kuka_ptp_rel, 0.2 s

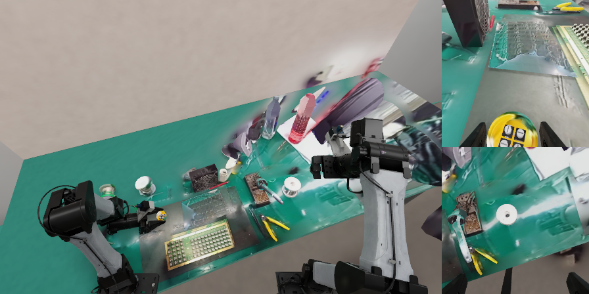R joints -13 76 98 -84 -7 -12, 273 -353 317, 48 0 -87, 1 -100 0, 95. L joints 23 109 32 -20 68 97, 248 244 17, 31 -87 -38, -94 -34 1, 53. Camera -103 -30 876, 65 2 -76, 0 -100 -2

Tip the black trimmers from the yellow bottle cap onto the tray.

L: PTP_REL {A1 0.00, A2 0.00, A3 0.00, A4 0.00, A5 0.00, A6 0.20}
L: GRIP(46.2)
